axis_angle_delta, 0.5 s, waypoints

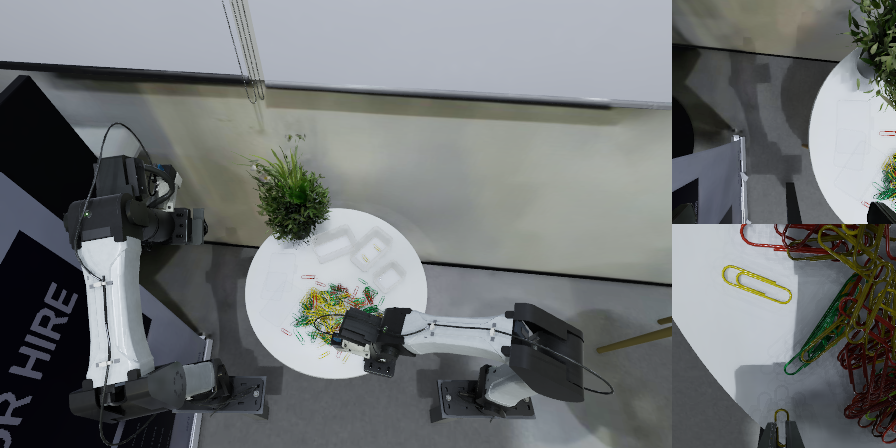R 82 -60 25, 1 6 -100, 98 -20 -1, 7. L 271 352 306, 47 -1 -88, 1 -100 2, 92. Camera -106 18 924, 53 3 -84, 2 -100 -2

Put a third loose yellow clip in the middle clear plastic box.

right position: 0.2 0.4 2.2; rotation: 0.99 -0.17 0.00 1.5; gripper: 0.0
left position: 0.0 0.0 0.0; rotation: 0.15 -0.99 -0.02 0.1
